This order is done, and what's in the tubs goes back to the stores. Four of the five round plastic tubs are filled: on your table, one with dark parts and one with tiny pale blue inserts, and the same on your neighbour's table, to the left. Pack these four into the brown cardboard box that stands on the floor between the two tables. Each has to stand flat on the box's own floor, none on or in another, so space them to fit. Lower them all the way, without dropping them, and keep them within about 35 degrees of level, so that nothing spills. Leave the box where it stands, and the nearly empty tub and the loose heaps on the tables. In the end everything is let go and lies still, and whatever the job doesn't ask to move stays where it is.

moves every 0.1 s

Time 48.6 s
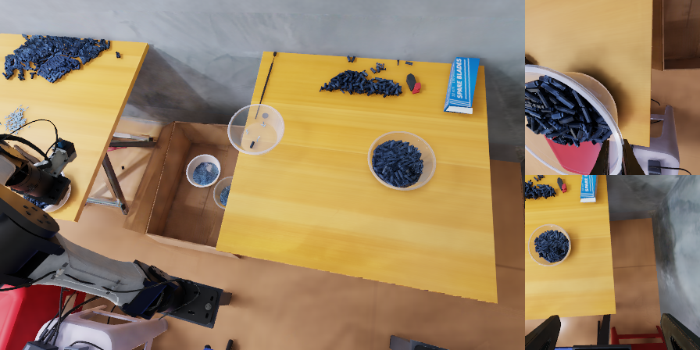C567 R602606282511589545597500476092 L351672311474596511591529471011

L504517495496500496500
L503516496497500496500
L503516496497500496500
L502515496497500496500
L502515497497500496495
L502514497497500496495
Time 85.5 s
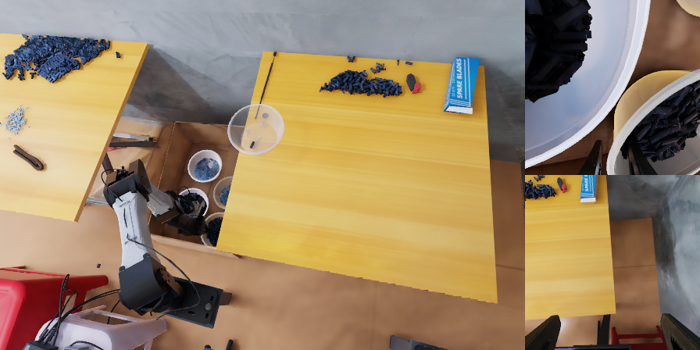C567 R602606282511589545597500475092 L408796312527596498596472495025

L497500502
L497500502
L497500503
L494491507
L492482512
L491467514
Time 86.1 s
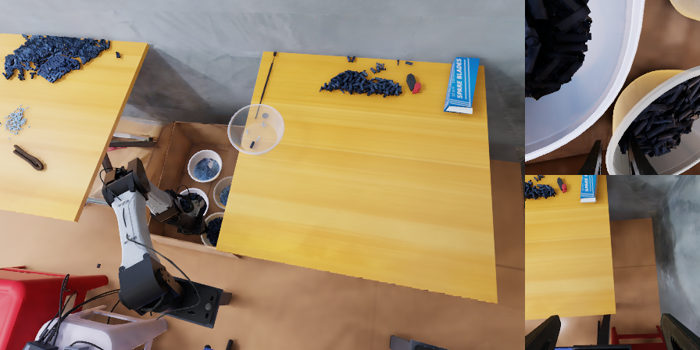C567 R602606282511589545597500475092 L407793313528596498596472495025

L491456514
L495446511501500501508
L498441508500500501508
L502439510500500501505
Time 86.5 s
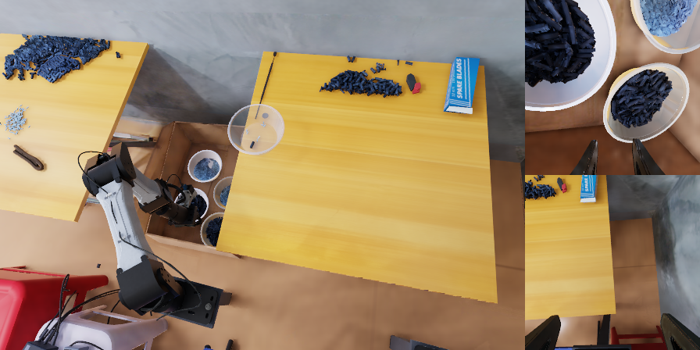C567 R602606282511589545597500475092 L405775317527596499596473495033

L503438515
L506438519
L508438521
L508439523
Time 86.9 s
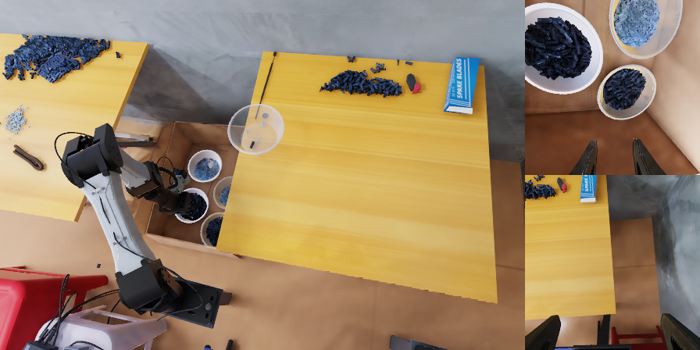C567 R602606282511589545597500475092 L406754323527596498596473494034

L509439523
L508448520
L508457517
L507476507
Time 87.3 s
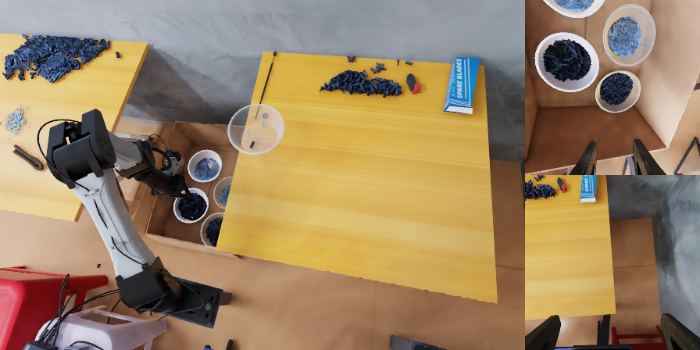C567 R602606282511589545597500475092 L407737331526597500596474493034

L506490501
L506497497
L506498496
L506498496
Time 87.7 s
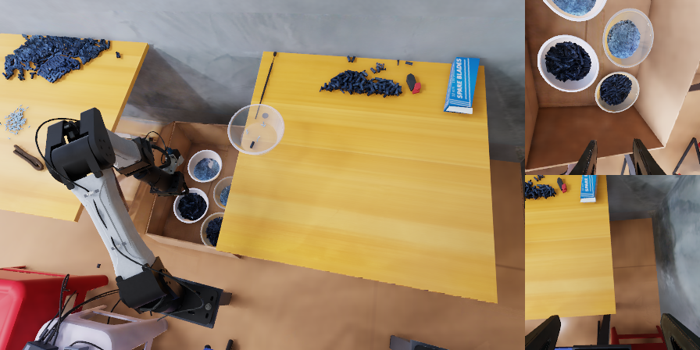C567 R602606282511589545597500475092 L407736331526597500596474494034

L506498496
L504498498
L502498500
L500498502
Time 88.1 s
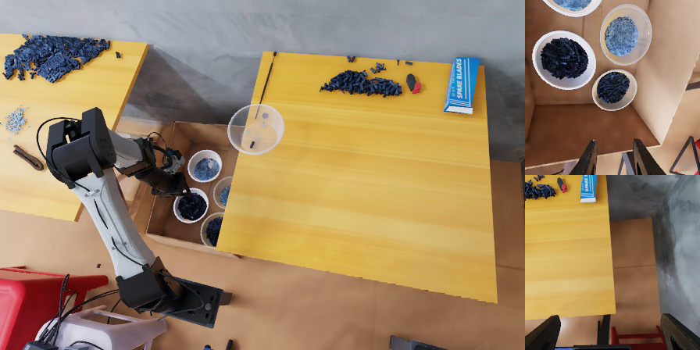C567 R602606282511589545597500475092 L408736330526596499596474495034

hold
hold
hold
hold
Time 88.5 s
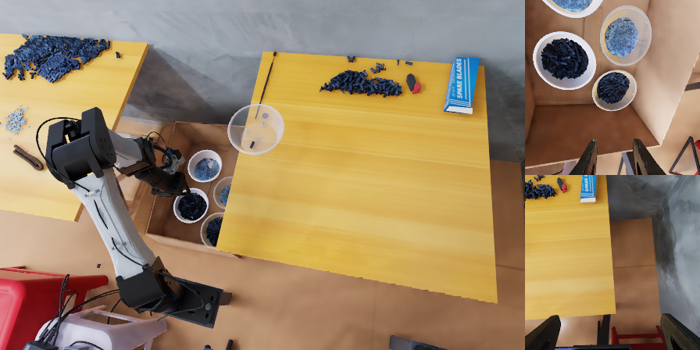C567 R602606282511589545597500475092 L408735330526596499596474496034

hold
hold
hold
hold
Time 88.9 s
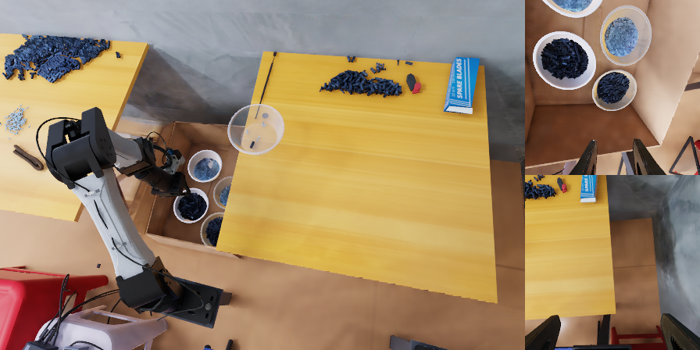C567 R602606282511589545597500475092 L408735330526596499596474496034

hold
hold
hold
hold
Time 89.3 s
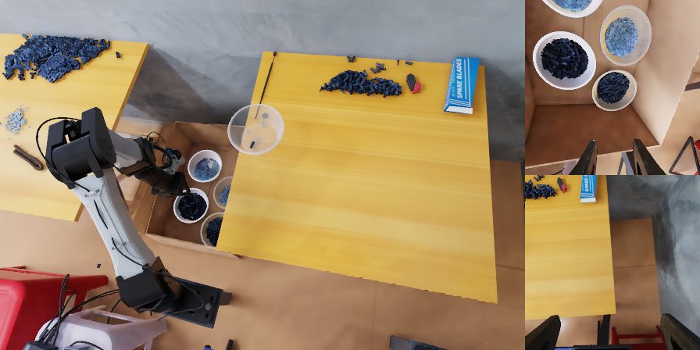C567 R602606282511589545597500475092 L408735330526596499596474496034

done
